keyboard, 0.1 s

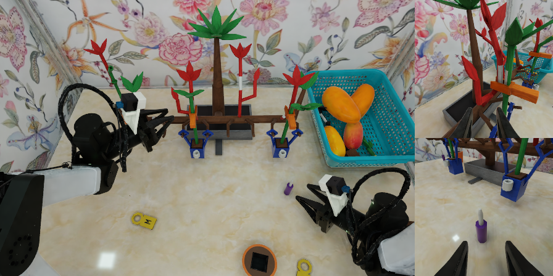R 225 657 290, -65 26 71, 74 1 67, 39. L -132 502 443, 81 0 58, 58 -1 -81, 29. Camera 710, -4 80 59, 100 5 0

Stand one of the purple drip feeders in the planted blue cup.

R> a7 f2 w6
